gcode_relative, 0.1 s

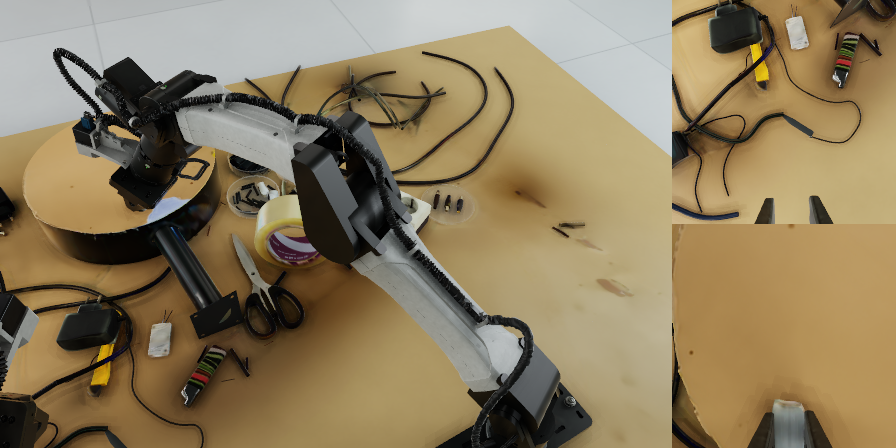R 537 -11 95, 37 37 -85, 67 -74 -3, 17. L 199 157 185, 41 -29 -86, -57 -82 1, 20. Camera -115 3 691, 58 -32 -75, -48 -88 1

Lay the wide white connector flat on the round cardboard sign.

T1 G91 G1 X-0.4 Y0.7 Z-0.7 A-0.1 B0.0 C0.1 S11.9
T2 G91 G1 X0.0 Y0.0 Z0.0 A0.0 B0.0 C0.0 S20.8
